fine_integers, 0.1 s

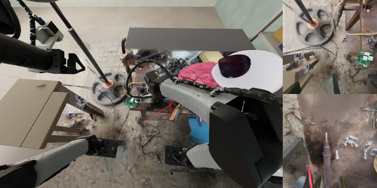R 260 -67 37, 2 2 -100, 100 -1 2, 24. L 277 278 318, 48 0 -88, 2 -100 1, 93. Camera 66 -18 574, 43 7 -90, 9 -100 -3
25992,-6679,3696,22325,22069,451,2414,27732,27825,31845,30384,420,7739,9320

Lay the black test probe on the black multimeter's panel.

25523,-6999,1616,22356,22103,-54,2402,27725,27825,31850,30384,420,7739,9320
